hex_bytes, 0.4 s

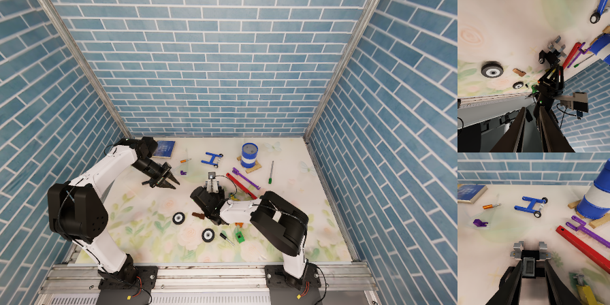R -67 736 397, -6 53 85, 100 0 6, 34. L -217 642 355, 63 76 -15, 64 -40 66, 21. Camera 801, 1 77 64, 100 -1 0

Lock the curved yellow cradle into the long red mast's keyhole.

7309CF748A3366F5D0A40800800800800800800C4B
